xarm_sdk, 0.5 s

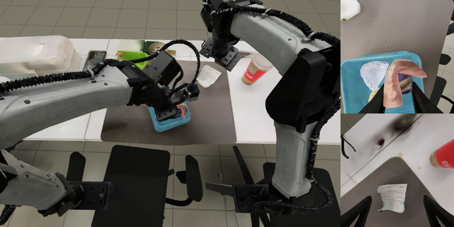R 491 -185 90, 29 -27 -92, -64 -77 2, 94. L 275 -2 74, 10 -41 -91, -96 -27 2, 42. Camera 59 8 546, 40 0 -92, 2 -100 1
right.set_servo_cartesian([491.4, -185.2, 90.2, 178.8, -23.1, -39.6])
right.set_gripper_position(847)
left.set_servo_cartesian([274.8, -1.9, 74.1, 178.8, -24.7, -73.7])
left.set_gripper_position(378)

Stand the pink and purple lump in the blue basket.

right.set_gripper_position(850)
left.set_servo_cartesian([274.7, 0.9, 38.9, 178.5, -21.3, -72.4])
left.set_gripper_position(333)
